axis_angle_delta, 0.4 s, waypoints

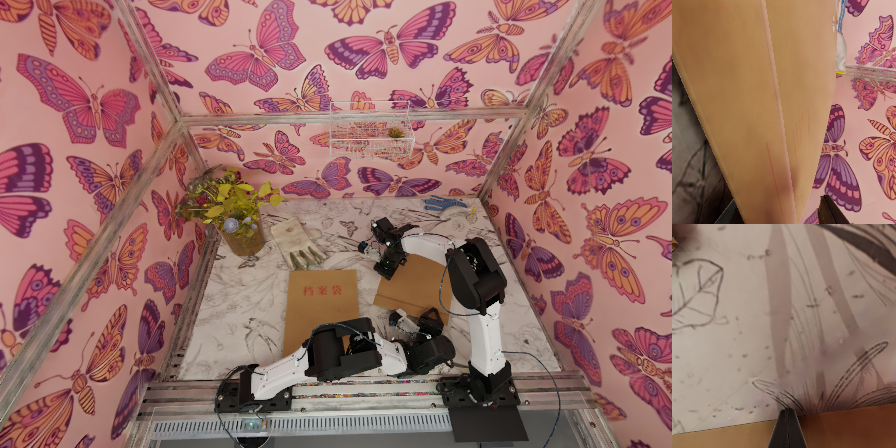R 370 -92 15, 9 11 -99, 82 -57 1, 0. L 200 -223 30, 82 -47 -32, 31 -11 94, 43. Camera -126 73 891, 64 0 -77, -2 -100 -2

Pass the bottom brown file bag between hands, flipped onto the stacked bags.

right position: -0.3 -0.3 -0.5; rotation: -0.41 0.91 -0.07 0.9
left position: 0.0 0.0 -0.1; rotation: 0.64 0.69 0.34 0.2; gripper: 3.9
